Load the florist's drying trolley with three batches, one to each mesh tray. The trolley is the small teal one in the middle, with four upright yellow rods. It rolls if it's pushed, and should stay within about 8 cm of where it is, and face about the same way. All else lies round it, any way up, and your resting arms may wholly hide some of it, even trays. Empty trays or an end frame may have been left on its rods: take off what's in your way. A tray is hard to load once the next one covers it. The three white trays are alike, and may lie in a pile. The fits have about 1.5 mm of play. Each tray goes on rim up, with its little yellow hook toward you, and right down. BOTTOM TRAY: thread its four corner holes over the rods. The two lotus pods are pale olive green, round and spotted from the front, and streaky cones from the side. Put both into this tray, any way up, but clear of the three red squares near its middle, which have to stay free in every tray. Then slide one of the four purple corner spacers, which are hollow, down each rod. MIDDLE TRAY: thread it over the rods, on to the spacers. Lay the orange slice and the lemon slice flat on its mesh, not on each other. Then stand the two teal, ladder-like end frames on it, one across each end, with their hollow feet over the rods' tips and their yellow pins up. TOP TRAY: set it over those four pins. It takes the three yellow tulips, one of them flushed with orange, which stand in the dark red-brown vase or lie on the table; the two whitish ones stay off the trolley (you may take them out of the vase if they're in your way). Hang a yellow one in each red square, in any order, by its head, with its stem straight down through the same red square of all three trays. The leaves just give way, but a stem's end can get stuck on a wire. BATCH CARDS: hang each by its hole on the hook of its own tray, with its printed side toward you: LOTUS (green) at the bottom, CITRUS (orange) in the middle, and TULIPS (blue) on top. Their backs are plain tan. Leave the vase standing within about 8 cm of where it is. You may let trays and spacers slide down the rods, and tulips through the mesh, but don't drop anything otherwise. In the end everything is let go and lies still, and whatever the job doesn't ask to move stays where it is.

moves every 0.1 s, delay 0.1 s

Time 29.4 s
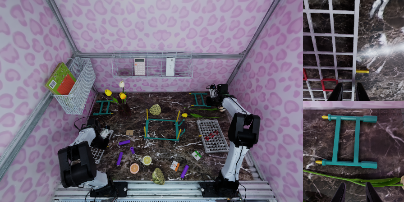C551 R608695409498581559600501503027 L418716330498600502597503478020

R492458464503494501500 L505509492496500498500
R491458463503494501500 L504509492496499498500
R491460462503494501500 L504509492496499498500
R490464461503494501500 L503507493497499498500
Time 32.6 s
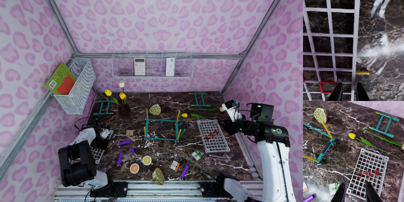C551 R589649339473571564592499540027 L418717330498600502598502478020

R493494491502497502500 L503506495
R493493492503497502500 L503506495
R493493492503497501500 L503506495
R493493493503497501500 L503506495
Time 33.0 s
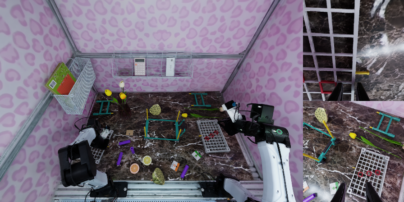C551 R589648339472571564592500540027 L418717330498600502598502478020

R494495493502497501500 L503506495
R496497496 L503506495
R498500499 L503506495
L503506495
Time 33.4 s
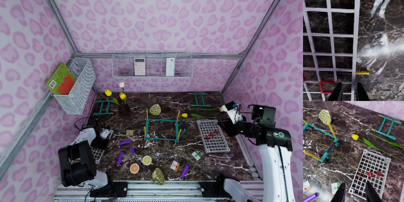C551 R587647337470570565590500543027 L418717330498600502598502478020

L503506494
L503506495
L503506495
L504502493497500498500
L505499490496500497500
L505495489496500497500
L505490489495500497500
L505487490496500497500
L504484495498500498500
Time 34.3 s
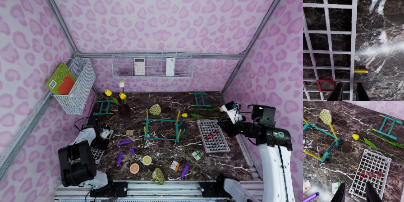C551 R587647337469570565590500543027 L419716328499600499598501478020

L501484502
L499485505503500500500
L499487506504500500500
L499487507504500500500
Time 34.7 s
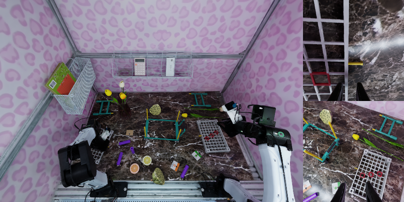C551 R587647337469570565590500543027 L419716326501600495598498478020

L499488507504500501500
L498488507504501501500
L498490506504500501500
L499494504
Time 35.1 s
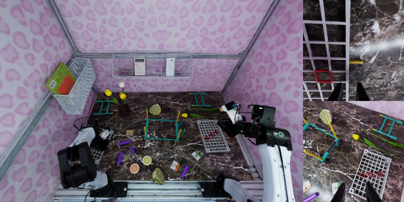C551 R587647337469570565590500543027 L419714327500600498598499478020

L500498501
hold
hold
hold
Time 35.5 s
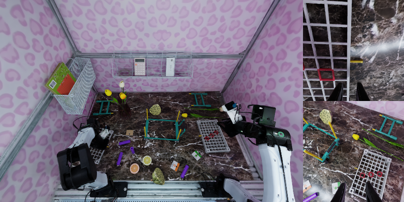C551 R587647337469570565590500543027 L419713328500600499598500478020

hold
L499502502
L498504504501501500500
L497507505
L497510505501501501500
L497510504
L498512501
L499514499
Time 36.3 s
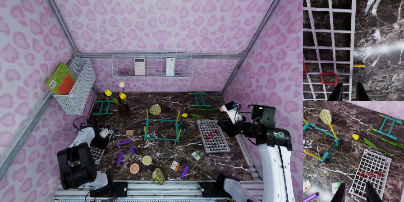C551 R587647337469570565590500543027 L419713329500600501598501478020

L500515497
L501517494497501500500
L502516493497501499500
L502515493497501499500
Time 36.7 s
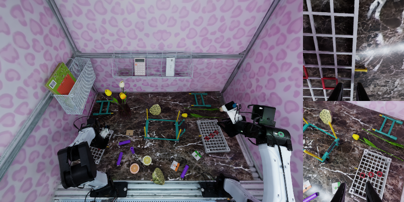C551 R587647337469570565590500543027 L418715330499600502598501478020

L501513493497501499500
L501511493497501499500
L501510493497501499500
L502510493497501499500
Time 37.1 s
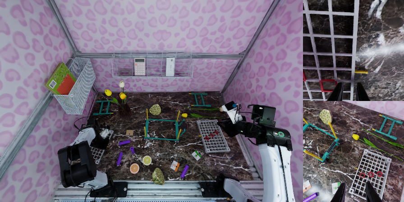C551 R587647337469570565590500543027 L418716330499600502598501478020

L502510493497501499500
L502510493497501499500
L502508494497501500500
L501506496
L501506495
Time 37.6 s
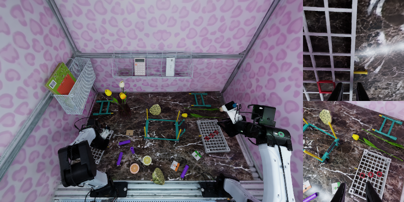C551 R587647337469570565590500543027 L418716329500600501597501478020

L502503493497501500500
L502500491496501500500
L502495490496501500500
L503491490496501500500
L502488492497501500500
L501485494
L499485500
L498485503502500502500
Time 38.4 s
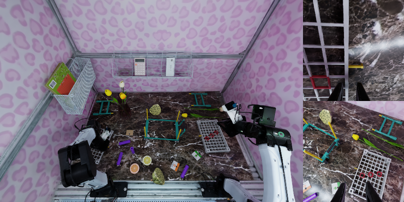C551 R587647337469570565590500543027 L419716327501600496597498477020

L497486505503500503500
L497487506503500503500
L497488506503500503500
L497489506503500503500
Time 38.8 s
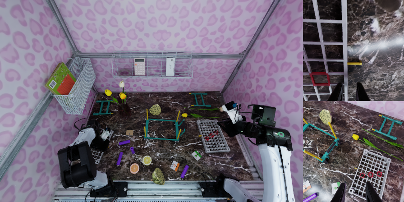C551 R587647337469570565590500543027 L420715326501600496597498477020

L497490505503500502500
L498494503
L500498501
hold
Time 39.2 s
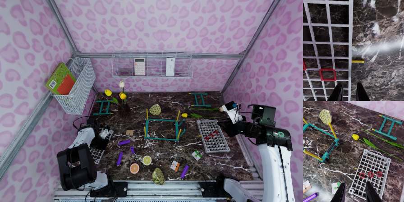C551 R587647337469570565590500543027 L419713328499600499597500477020

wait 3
L500502502
L499504504501500500500
L499508505
L499510506502499500500
L499510504
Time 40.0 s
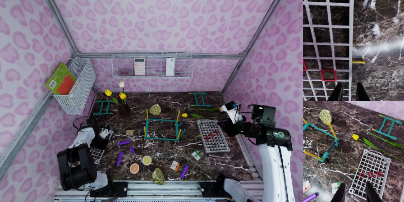C551 R587647337469570565590500543027 L419713328499600500597501477020

L500512501
L501515498
L502517496
L503517494497499498500
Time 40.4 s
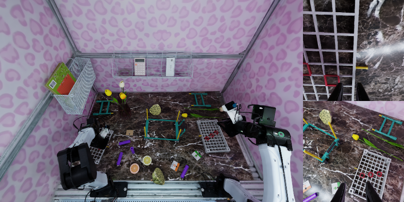C551 R587647337469570565590500543027 L418714330498600502597503477020

L503515495497500498500
L503513495498499498500
L503512494498499498500
L503510494
